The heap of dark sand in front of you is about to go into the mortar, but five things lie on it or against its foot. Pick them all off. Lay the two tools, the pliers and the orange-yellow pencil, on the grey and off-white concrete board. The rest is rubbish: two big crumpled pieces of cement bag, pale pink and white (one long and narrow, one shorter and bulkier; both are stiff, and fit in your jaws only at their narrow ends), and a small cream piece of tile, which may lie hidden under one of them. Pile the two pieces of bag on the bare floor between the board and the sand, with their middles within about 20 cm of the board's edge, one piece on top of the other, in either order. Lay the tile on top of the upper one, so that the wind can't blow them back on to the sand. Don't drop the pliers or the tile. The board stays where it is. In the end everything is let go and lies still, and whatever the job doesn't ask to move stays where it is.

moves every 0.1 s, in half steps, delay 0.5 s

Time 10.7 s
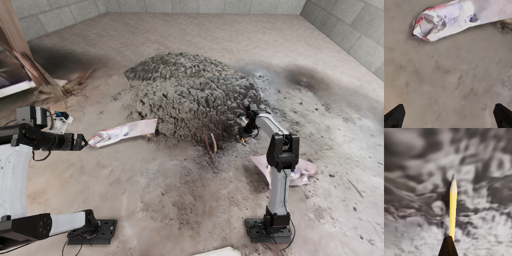C551 R585702401495598517597500525000 L380642346499589546600500502095

R500488498
R500488500
R501488524520500503500
R499490548538500506500
R502502542538500506500
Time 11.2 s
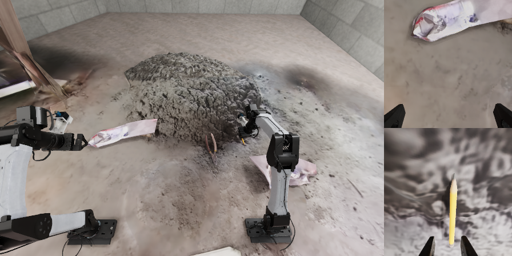C551 R585702401495599517597500525030 L380642346499589546600500502095

R506512538532500506500
R506514532522500503500
R505516524514500503500
R505512520510500501500
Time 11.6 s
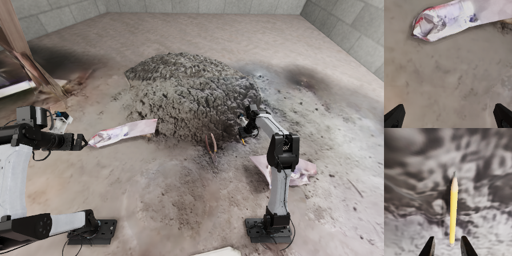C551 R585703400495598518597501525030 L380642346499589546600500502095

R505516516506500500500
R507514510
R508514508
R508516506
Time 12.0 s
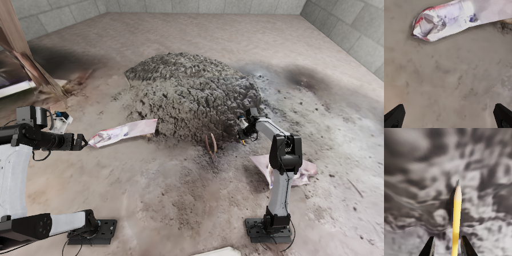C551 R584706402492596527597501525030 L380642346499589546600500502095

R508516506
R508516506
R508516506
R506516504
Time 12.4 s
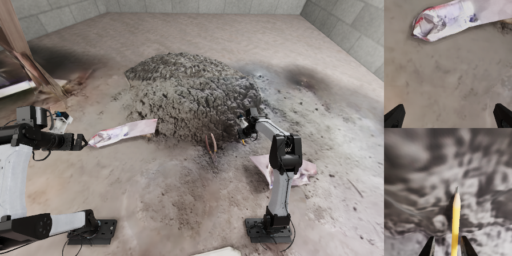C551 R584706403492595529597500525030 L380642346499589546600500502095

R506514502
R504514500
R502514498
R500512498
R500506498
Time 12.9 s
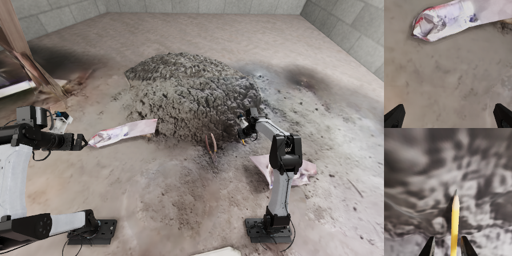C551 R584706404492595530597500525030 L380642346499589546600500502095

R500502498
R500498500
hold
R502496500500500500486
